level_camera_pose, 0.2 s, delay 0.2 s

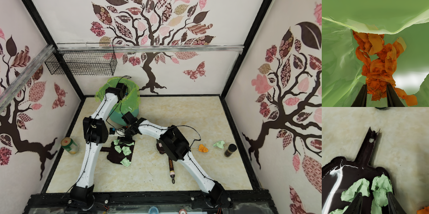R -261 858 445, -70 69 -16, -20 2 98, 40. L -285 829 659, -14 96 22, 92 21 -32, 29. Camera 901, 0 76 65, 100 0 0
R435715361430569484480502598040 L429707415486596522592521468029

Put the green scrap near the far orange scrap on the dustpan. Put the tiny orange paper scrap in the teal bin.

R453698354429569486482501598040 L429706415486596524592522468028
